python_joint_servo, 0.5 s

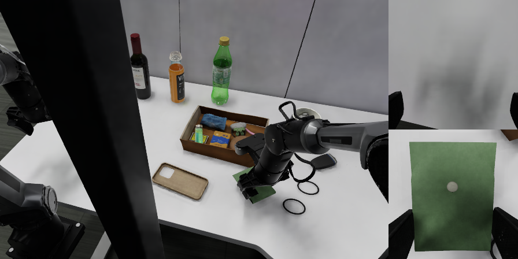R joints 36 98 -49 -1 38 -8, 248 -130 54, 11 10 -99, 68 -74 0, 68. L joints 28 74 -44 -2 53 17, 211 422 131, 15 8 -99, 23 -97 -4, 99. Camera -183 -91 653, 68 20 -70, 29 -96 0
right.servo_j([0.624, 1.718, -0.847, -0.010, 0.656, -0.140])
right.gripper.move(0.068)
left.servo_j([0.493, 1.299, -0.768, -0.029, 0.928, 0.302])
left.gripper.move(0.099)

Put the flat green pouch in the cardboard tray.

right.servo_j([0.632, 1.699, -0.966, -0.038, 0.790, -0.033])
right.gripper.move(0.057)
